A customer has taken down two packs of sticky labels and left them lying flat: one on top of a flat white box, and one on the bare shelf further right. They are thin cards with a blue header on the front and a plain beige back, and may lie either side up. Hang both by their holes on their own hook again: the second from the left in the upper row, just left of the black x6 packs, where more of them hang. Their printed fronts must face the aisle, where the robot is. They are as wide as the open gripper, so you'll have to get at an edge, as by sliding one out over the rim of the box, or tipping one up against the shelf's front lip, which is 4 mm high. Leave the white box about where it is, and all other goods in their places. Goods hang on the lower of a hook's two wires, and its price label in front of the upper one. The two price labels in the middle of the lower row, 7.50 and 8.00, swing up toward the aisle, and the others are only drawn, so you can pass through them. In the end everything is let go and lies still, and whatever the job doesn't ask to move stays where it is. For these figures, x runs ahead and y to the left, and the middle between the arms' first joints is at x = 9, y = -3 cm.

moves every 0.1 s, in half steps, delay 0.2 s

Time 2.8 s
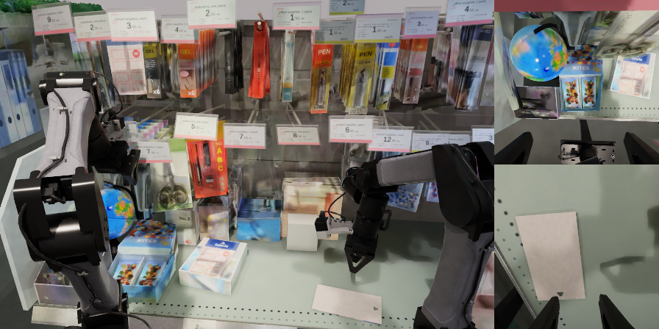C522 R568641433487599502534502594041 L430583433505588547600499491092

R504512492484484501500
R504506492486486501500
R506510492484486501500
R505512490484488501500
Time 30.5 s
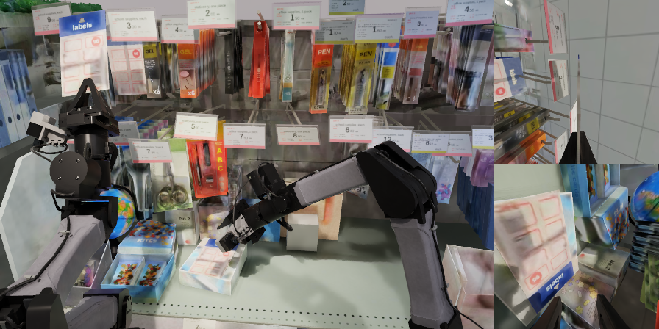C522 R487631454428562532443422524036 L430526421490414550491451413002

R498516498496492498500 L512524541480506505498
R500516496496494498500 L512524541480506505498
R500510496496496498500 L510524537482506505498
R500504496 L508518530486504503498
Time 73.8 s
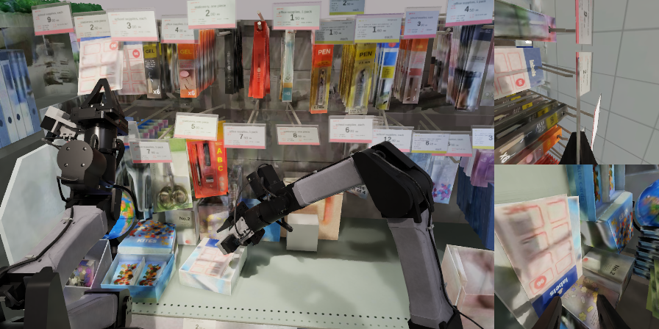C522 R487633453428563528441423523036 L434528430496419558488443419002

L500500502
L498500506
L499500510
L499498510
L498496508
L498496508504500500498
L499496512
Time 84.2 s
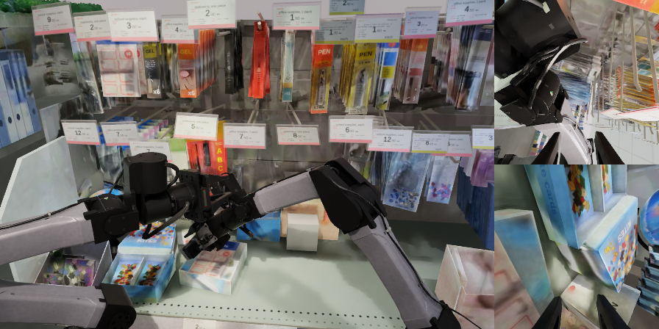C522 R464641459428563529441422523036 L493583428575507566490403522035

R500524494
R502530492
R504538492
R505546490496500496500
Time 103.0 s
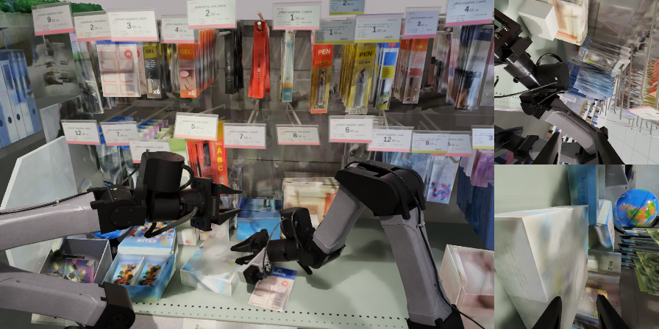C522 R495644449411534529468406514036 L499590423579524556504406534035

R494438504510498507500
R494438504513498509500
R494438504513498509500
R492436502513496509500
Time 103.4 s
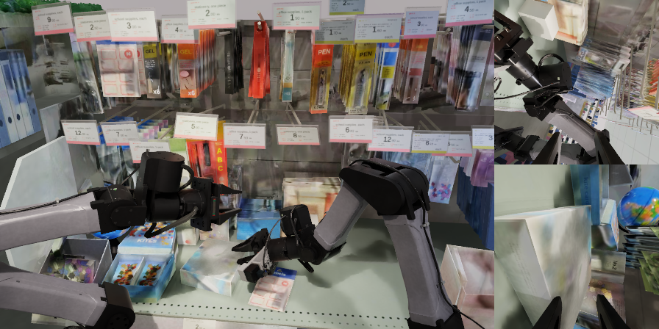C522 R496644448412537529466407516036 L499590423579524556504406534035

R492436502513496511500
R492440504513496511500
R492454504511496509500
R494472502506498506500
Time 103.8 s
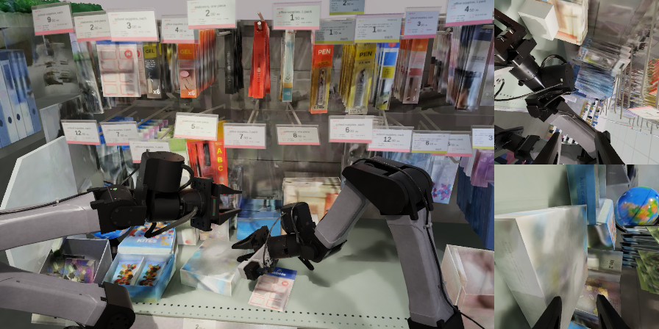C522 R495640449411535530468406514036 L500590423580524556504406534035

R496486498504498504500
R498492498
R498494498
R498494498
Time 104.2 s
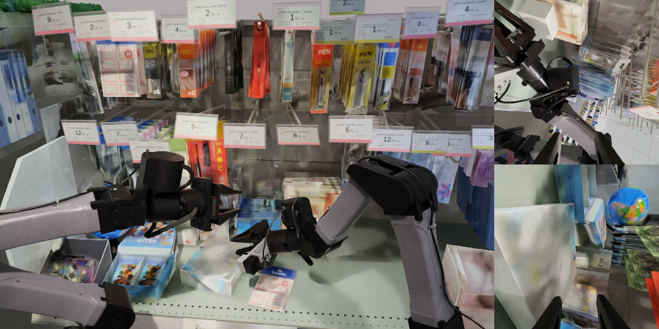C522 R495637449411533531469406512036 L500590423580524556504406534035

R498494498
R498494498
R500494498
R500496500
hold
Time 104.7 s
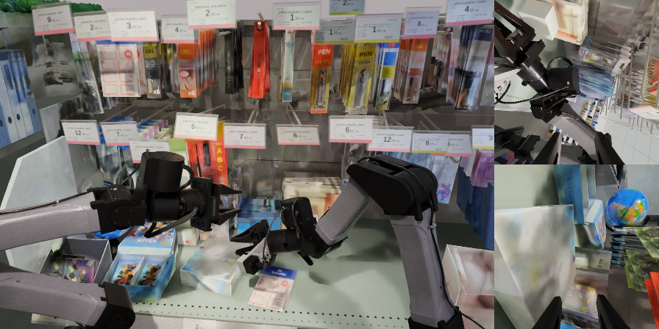C522 R495637449410532530470405511036 L500590423580524556504406534035

hold
hold
R502504498
R502504498
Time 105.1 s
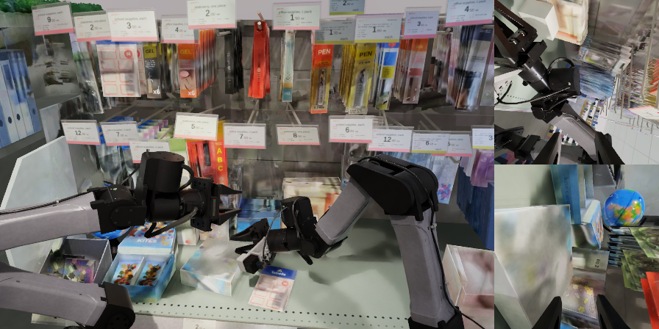C522 R495636449410531531471405510036 L500590423580524556505406534035

R502504498
R502504498
R502504498
R506504498494502498500
R512502495488504497500
R522502493476508493500
R531508488461514490500
R543520484447518487500
R551534477439524483500
R557546477433528480500
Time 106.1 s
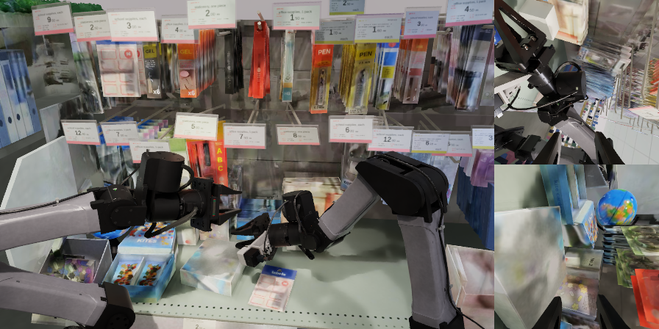C522 R496630448410532530472405516036 L500590423580524556505406534035

R561554480431532476500
R559560485428534474500
R557562487430538474500
R550558491432540474500
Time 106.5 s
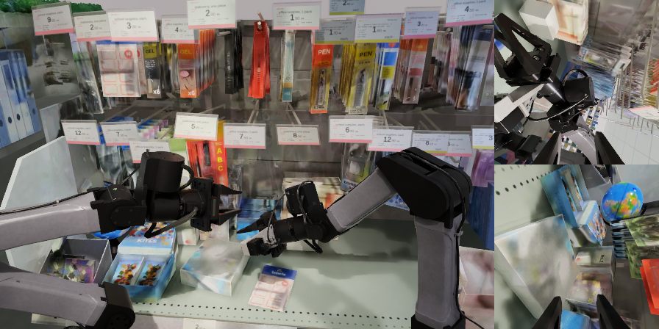C522 R500630443414543528470414541036 L500590423580524556505406534035

R544550495437540476500
R534542500438542475500
R528538500440542475500
R528540498442542473500
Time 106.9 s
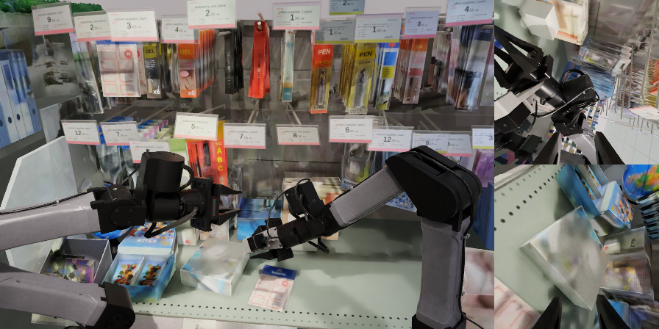C522 R505636442424559526472433569036 L500590423580524556505406534035

R526546493442542473500
R525554489442542469500
R523562487442544467500
R522568491442546465500
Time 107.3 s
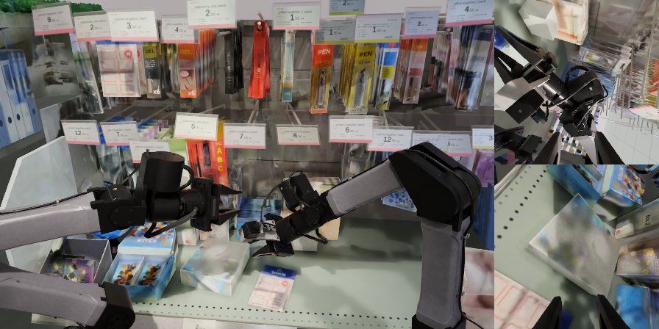C522 R506635442431568525481450585036 L500590423580524556505406534035

R524576491442546461500
R522578493444548459500
R520574493446548459500
R518574493448550459500
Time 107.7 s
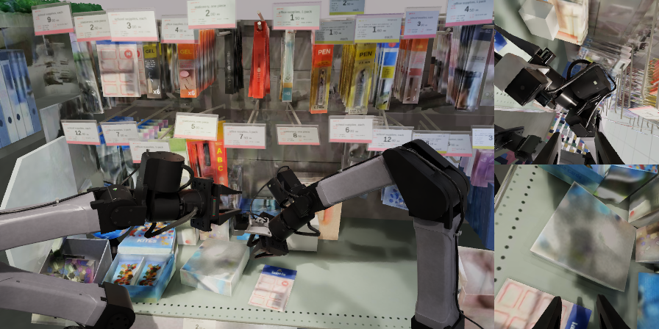C522 R505638442441578521491468594036 L500590423580524556505406534035

R518574493452548459500
R524570491460538462500
R527566488466534464500
R527562488468530466500
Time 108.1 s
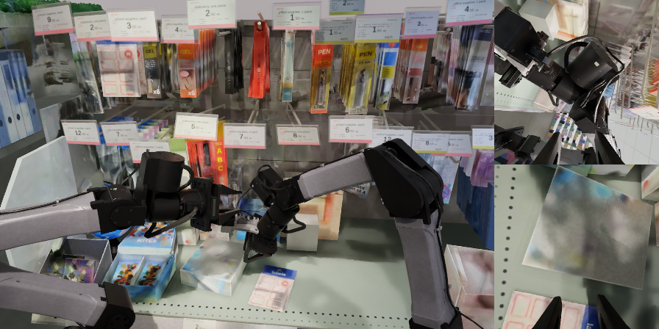C522 R502642444452586516506485599036 L500590423580524556505406534035

R524560491470530466500
R522560491472528466500
R523562489474528465500
R527558486476524467500
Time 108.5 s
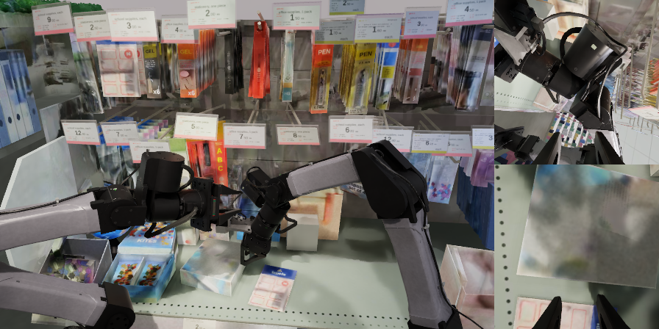C522 R501644444460591513516493598036 L500590423580524556505406534035

R529556486478520469500
R531550486482516473500
R531546488485512475500
R531544488487510477500
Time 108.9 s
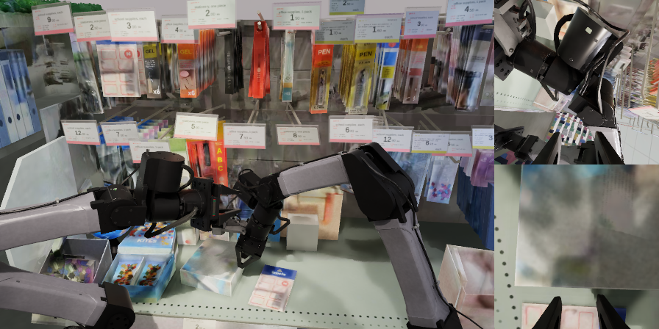C522 R500646444465593511523497597036 L500590423580524556505406534035

R529544488487508479500
R527544488487506479500
R525538489489504483500
R522524491493502486500
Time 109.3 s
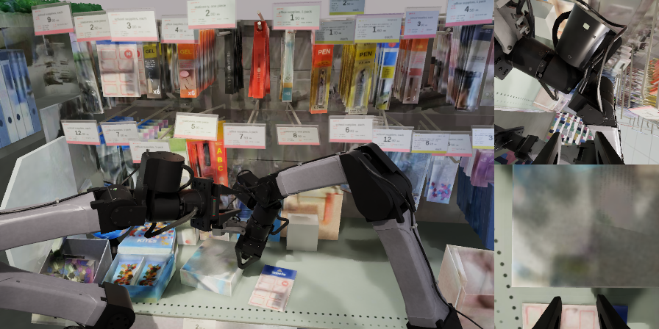C522 R501649444469594510526499597036 L500590423580524556505406534035

R514508493496502492500
R506502498
hold
hold
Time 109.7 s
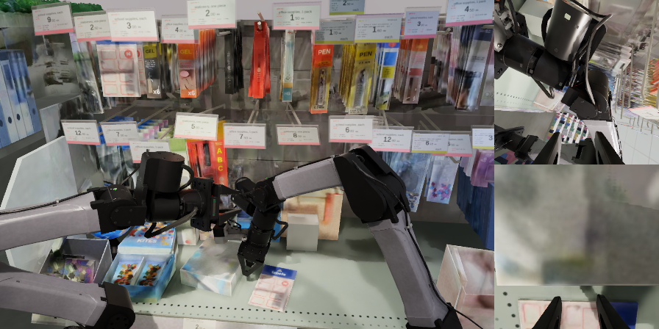C522 R503651443475597507527500596036 L500590423580524556505406534035

hold
hold
hold
hold
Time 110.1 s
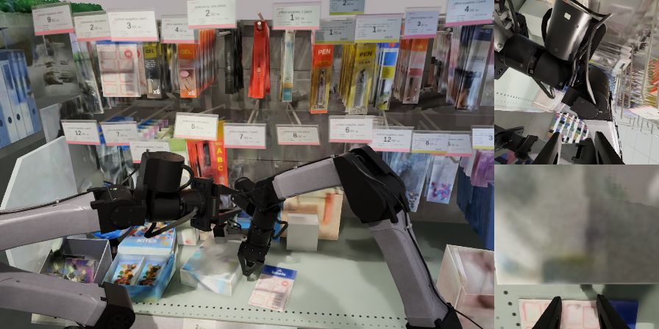C522 R504652443475597506527501596036 L500590423580524556505406534035

hold
R500510500500500502530
R500522502502500502530
R504534502500502500516
R506544502
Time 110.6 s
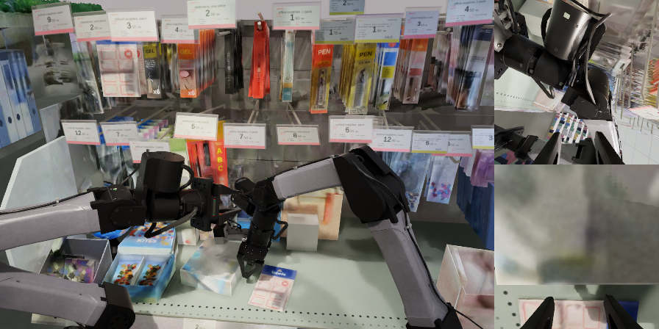C522 R504652443475597506527501596065 L500590423580524556505406534035

R508546500
R506544502
R502538504502504504500
R498536506504504504500
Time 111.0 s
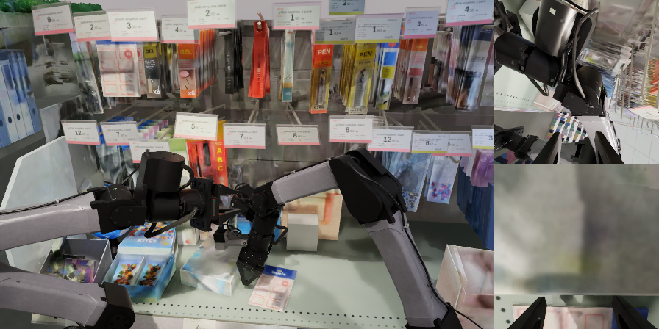C522 R504657442477597505527502596066 L500590423580524556505406534035

R498532506504504504500
R498528506
R506524504
R516522499
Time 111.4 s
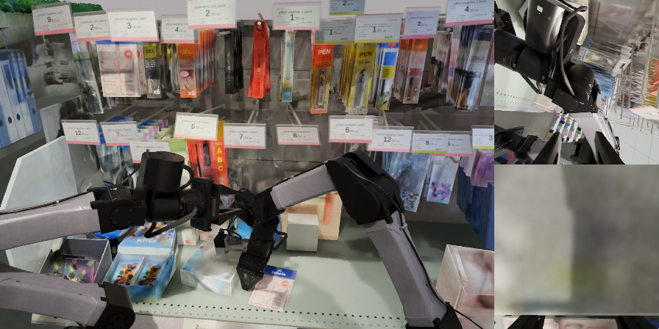C522 R504660442476597506528502596066 L500590423580524556505406534035

R528522494
R535520490
R549520487
R563518484
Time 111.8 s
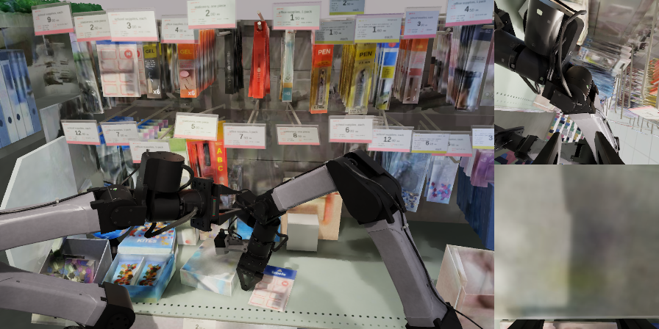C522 R504660442473596508528500596066 L500590423580524556505406534035

R577518484496500494500
R583518481495500490500
R583522481495498490500
R581524479495498490500
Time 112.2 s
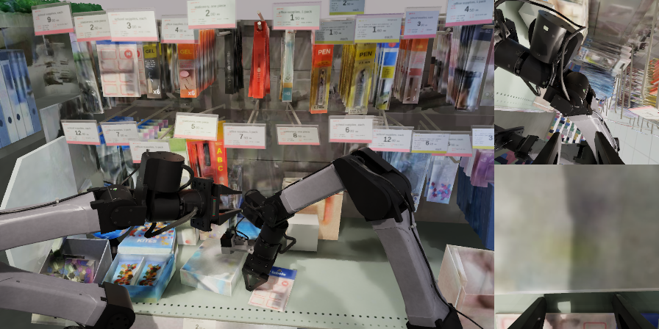C522 R508660442470595509529500596066 L500590423580524556505406534035

R585522477495498490500
R587518475495498488500
R589520473495498488500
R589518473495498488500
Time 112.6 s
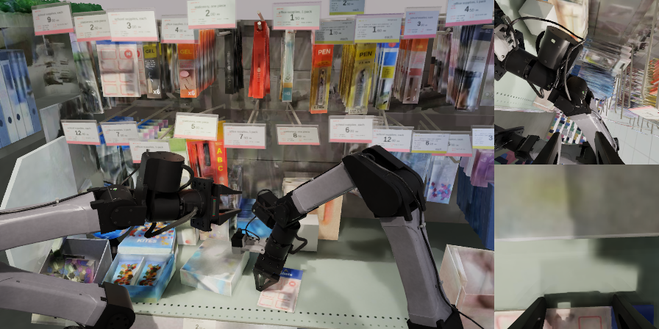C522 R515660442469595510530500596066 L500590423580524556505406534035

R587520473495498488500
R585522473495498488500
R581522477495510488500
R579524483493524488500
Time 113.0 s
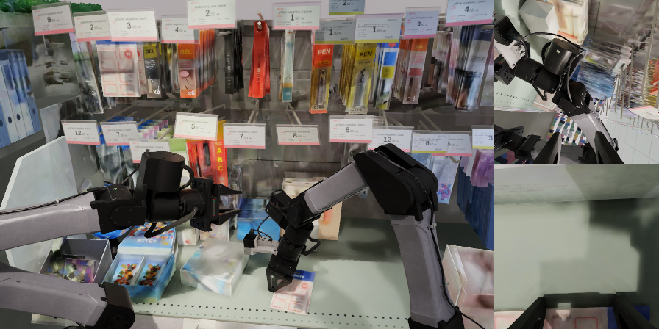C522 R523660441469595510530500595066 L500590423580524556505406534035

R577522488493534488500
R580522489493544486500
R583520487493550488500
R585522487493554488500
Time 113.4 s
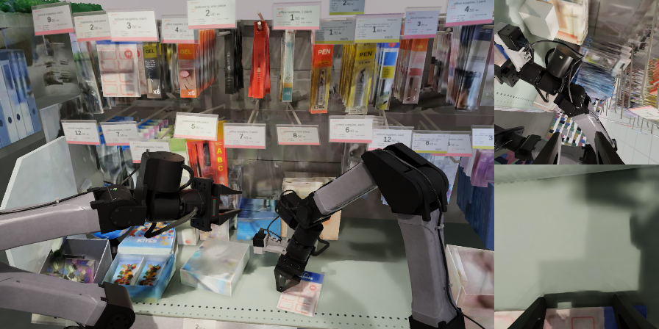C522 R528660442470594513539500592066 L500590423580524556505406534035

R585522485491554488500
R583520485491556488500
R597522482491566488500
R603522476491572488500
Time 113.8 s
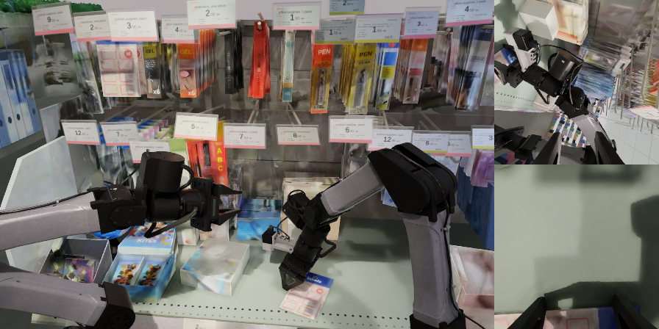C522 R531660443472595516552501585066 L500590423580524556505406534035

R593520475491566488500
R581524473491560490500
R580522467491558490500
R582518463491556490500
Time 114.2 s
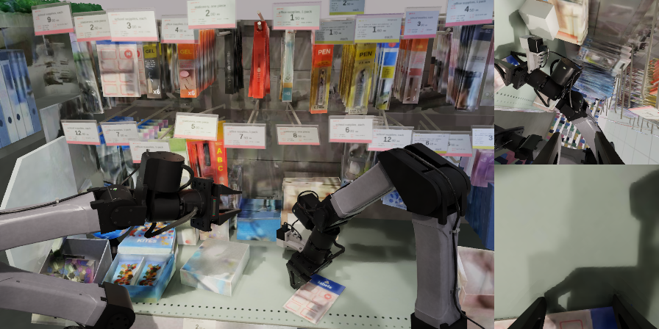C522 R540660442477595523575502566066 L500590423580524556505406534035

R582520459491556488500
R580524457489556489500
R576526456489556491500
R575524452489556491500
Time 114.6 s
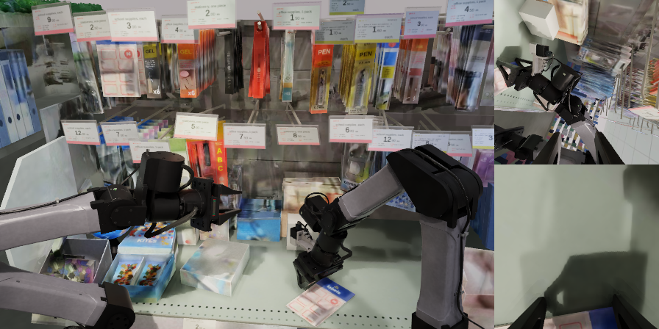C522 R546660441484595528589502545066 L500590423580524556505406534035

R577528446489556491500
R575526442487556491500
R575526438487556491500
R572528434485554491500
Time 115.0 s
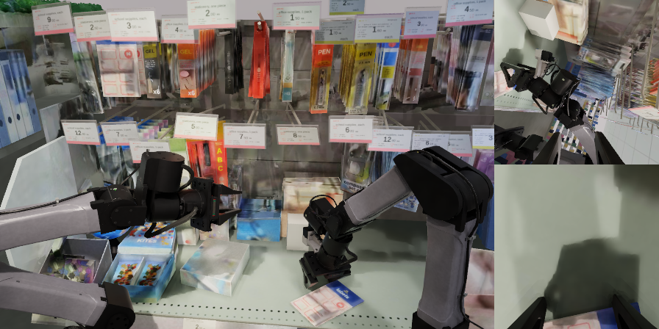C522 R551660439489594532596503526066 L500590423580524556505406534035

R565526438485542491500
R560528436483538489500
R556530435483534489500
R556530433483534489500
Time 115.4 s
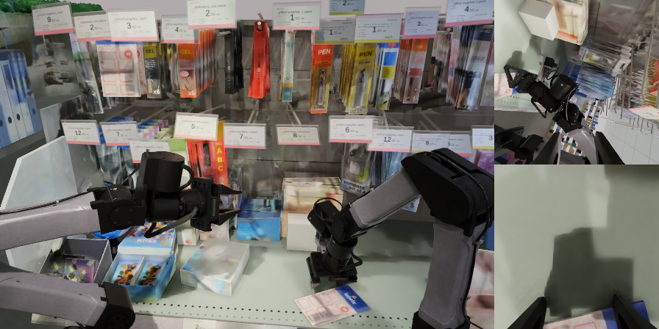C522 R554659438493594534600505507066 L500590423580524556505406534035

R556532431481530489500
R550530427481522487500
R546532425481514487500
R544532427479508487500
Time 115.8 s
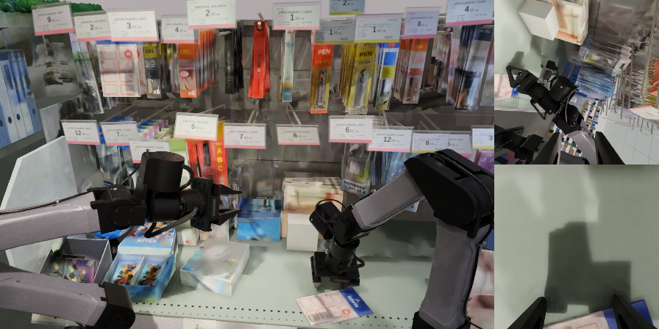C522 R556659437496594535600506494066 L500590423580524556505406534035

R540532430479506487500
R538532432479504489500
R538532432479504487500
R538532432479504489500
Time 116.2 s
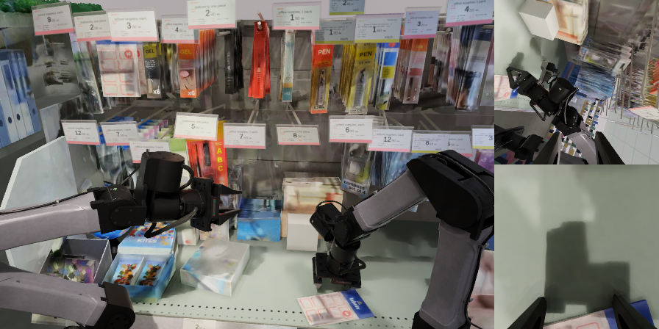C522 R557659436498593536599506492066 L500590423580524556505406534035

R536530434479504489500
R536530434479502489500
R500500500500500500500
hold
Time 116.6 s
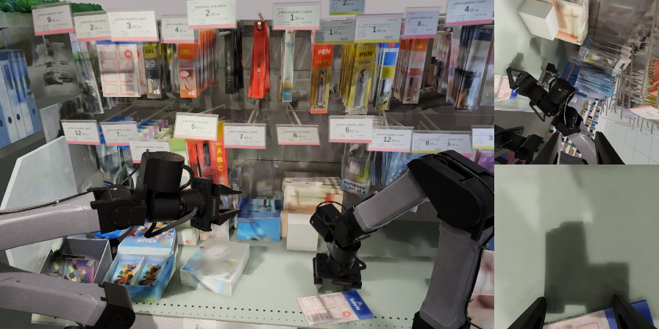C522 R557659435498593536599505491066 L500590423580524556505406534035

hold
hold
hold
hold
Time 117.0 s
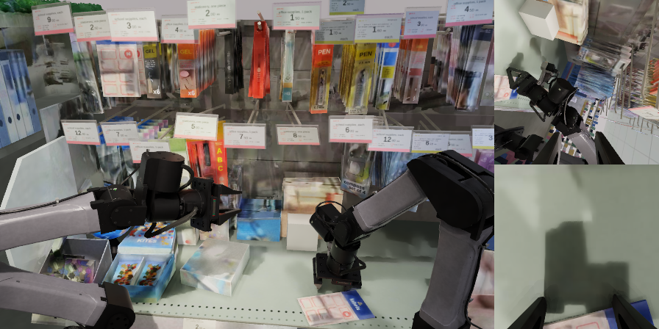C522 R557659435498593535599505491066 L500590423580524556505406534035

hold
hold
hold
hold
R502502496
R502502496
R502502496
R502502496
R502502496
R502502496
R502502496
R502502496
R502502496
R502502496
R502502496
R502502496
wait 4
R502502492496500498500
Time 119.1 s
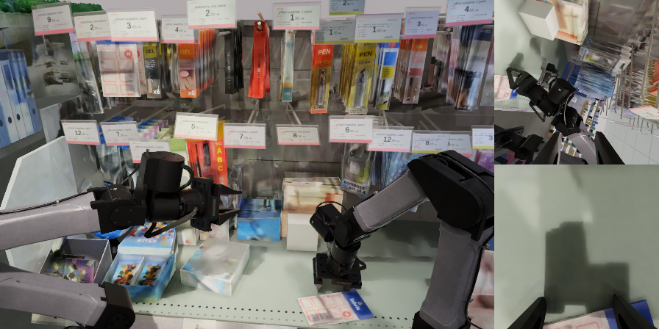C522 R557659435498593536599505491066 L500590423580524556505406534035

R501502484494498496500
R503504474490498495500
R504504466486498493500
R506504458484498493500
R507504452480498493500
R508502457482498493500
R508502461486500495500
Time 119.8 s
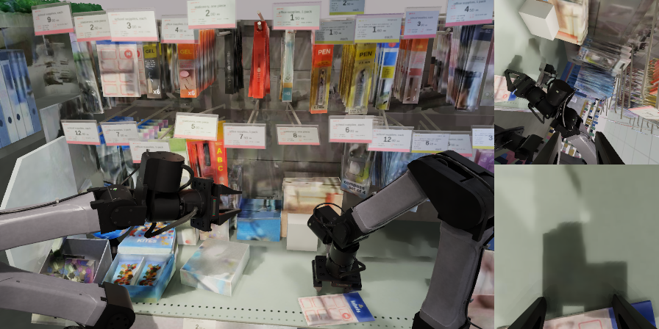C522 R557660432500594533600502493066 L500590423580524556505406534035

R508500463488500497500
R508502463490500499500
R506502470490502499500
R504506472492500498500
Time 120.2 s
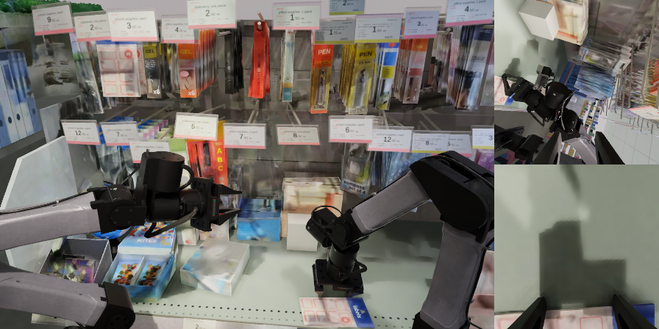C522 R558660428502595530600500493066 L500590423580524556505406534035

R504506472492500498500
R504506470492500498500
R502506472492498498500
R503508474490496499500
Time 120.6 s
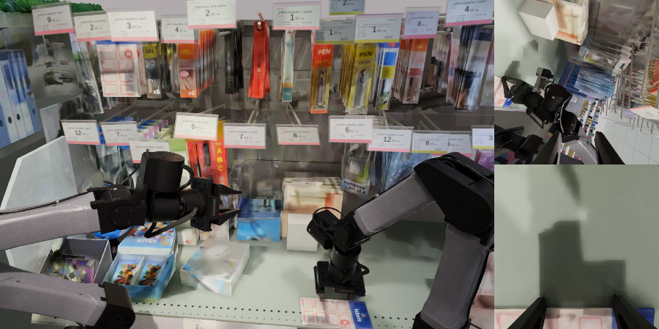C522 R558660427502595531600501491066 L500590423580524556505406534035

R503508474490496499500
R505508476488496497500
R505510476488494497500
R505510476488494497500
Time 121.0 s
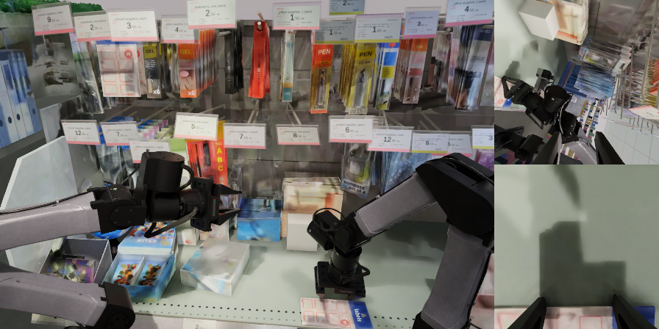C522 R558660427502595532600501491066 L500590423580524556505406534035

R500500500500500500500
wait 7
R500490506500500500474
R501480512500500500474
R503462514500500500487
R503446520
R501432522
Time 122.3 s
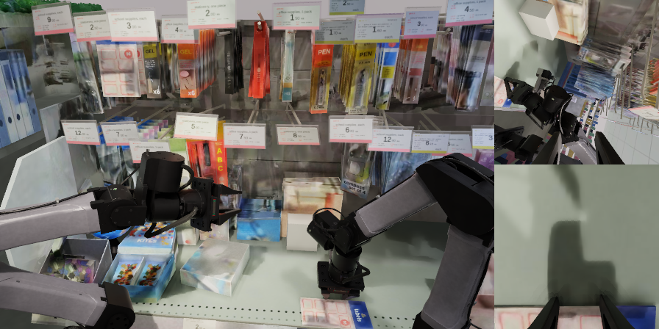C522 R558659427502595531600501491041 L500590423580524556505406534035

R492420539510500503500
R487428547512492505500
R487444547512484503500
R490460543506472500500
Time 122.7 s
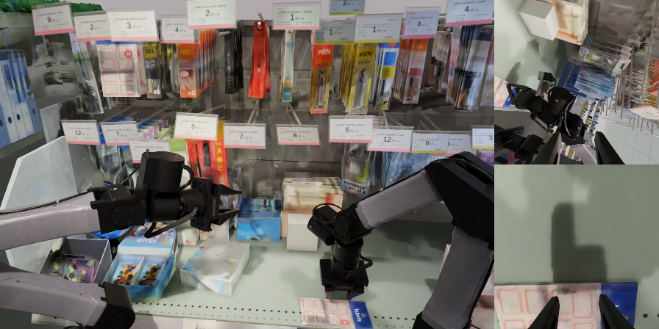C522 R559654424504597524600498493041 L500590423580524556505406534035

R488466543504462498500
R485466545504454500500
R483472545502450500500
R484476541500448500500
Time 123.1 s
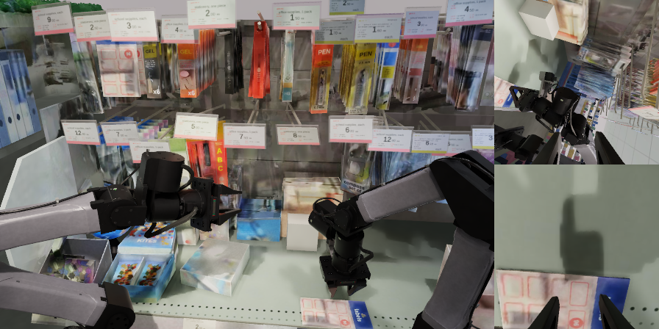C522 R559652423503598519599495510041 L500590423580524556505406534035

R484478541500448500500
R484478541500448502500
R484478541500446502500
R484478543498446504500
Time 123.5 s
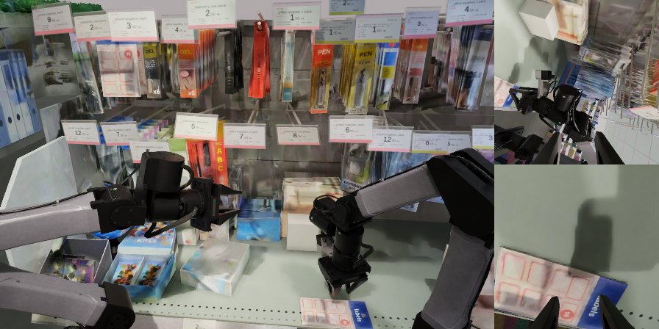C522 R559652421501599511592495538041 L500590423580524556505406534035

R484478541498446504500
R484478541500446506500
R484478539500446508500
R486480537499446510500
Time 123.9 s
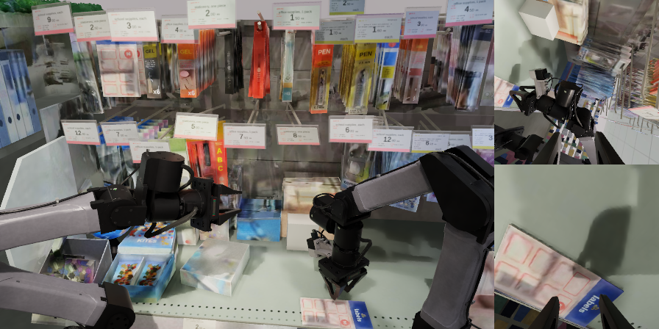C522 R558652421500600504581498558041 L500590423580524556505406534035

R484480539499446510500
R484480537499446512500
R484480537501444514500
R486480537501446516500
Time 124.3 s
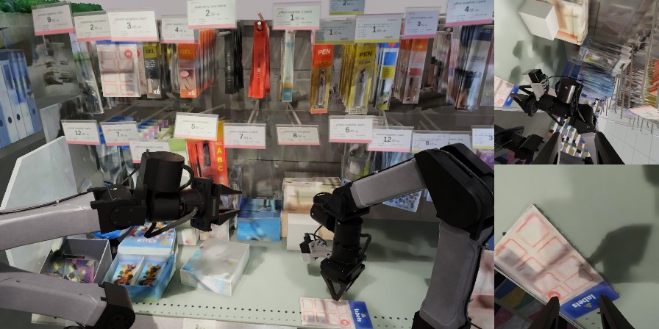C522 R558651420498600495561505579041 L500590423580524556505406534035

R486480537501446516500
R484480537501450516500
R484482535501452518500
R486482535503460516500
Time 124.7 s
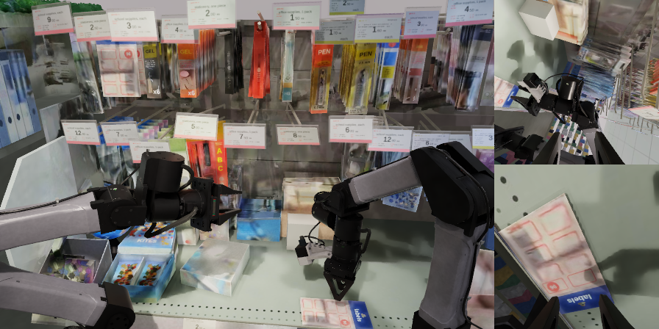C522 R558650419495599489542512590041 L500590423580524556505406534035

R488484537505468516500
R488484539507476514500
R488486541507482512500
R488486541509488510500
